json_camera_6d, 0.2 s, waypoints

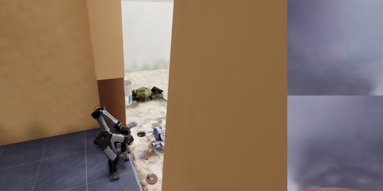R -197 569 1619, -14 76 64, -90 16 -39, 92. L -222 533 1690, 4 100 9, 99 -5 15, 89. Camera 1357, 0 -91 -42
{"right": {"position": [-0.197, 0.569, 1.619], "rotation": [0.402, 0.635, -0.660, -0.905, 0.164, -0.394], "gripper": 0.092}, "left": {"position": [-0.222, 0.533, 1.690], "rotation": [-0.156, -0.083, 0.984, 0.987, -0.051, 0.152], "gripper": 0.089}}

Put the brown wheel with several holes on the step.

{"right": {"position": [-0.195, 0.544, 1.638], "rotation": [0.417, 0.726, -0.547, -0.896, 0.227, -0.382], "gripper": 0.085}, "left": {"position": [-0.203, 0.529, 1.665], "rotation": [-0.088, 0.038, 0.995, 0.990, -0.111, 0.091], "gripper": 0.083}}
